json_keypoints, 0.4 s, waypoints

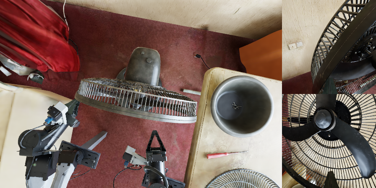R 266 -70 272, 91 34 -23, 21 10 97, 0. L 301 220 295, 95 -28 -14, -28 -96 -2, 0. Camera 349 12 887, 6 2 -100, 33 -95 0
{"right": {"points": [156.2, -111.0, 299.6, 263.4, -71.1, 262.1, 267.7, -69.2, 281.6]}, "left": {"points": [187.1, 253.6, 312.1, 298.3, 210.6, 295.2, 304.0, 229.8, 295.6]}}

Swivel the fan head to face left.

{"right": {"points": [156.3, -111.2, 299.4, 263.5, -71.2, 262.1, 267.7, -69.3, 281.5]}, "left": {"points": [232.0, 300.2, 296.2, 332.6, 235.4, 282.5, 341.9, 253.0, 282.3]}}
